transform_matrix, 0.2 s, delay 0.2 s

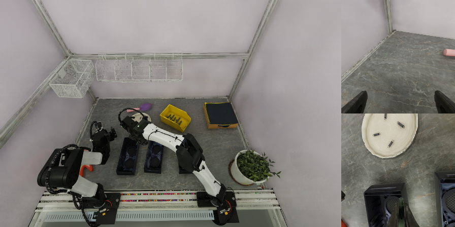R 324 123 113, 42 20 -88, -16 -94 -30, 9. L 378 361 96, 87 38 -31, 39 -92 -3, 92. Camera -121 -68 877, 63 0 -78, -1 -100 -1
right matrix: 0.891 -0.162 0.424 0.324 -0.268 -0.941 0.204 0.123 0.366 -0.296 -0.882 0.113; gripper: 0.009
left matrix: 0.294 0.388 0.874 0.378 0.092 -0.921 0.378 0.361 0.951 -0.030 -0.306 0.096; gripper: 0.092

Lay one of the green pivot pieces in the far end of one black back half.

right matrix: 0.831 -0.152 0.535 0.297 -0.319 -0.918 0.235 0.202 0.456 -0.366 -0.811 0.105; gripper: 0.004
left matrix: 0.293 0.388 0.874 0.378 0.092 -0.921 0.378 0.361 0.952 -0.030 -0.306 0.096
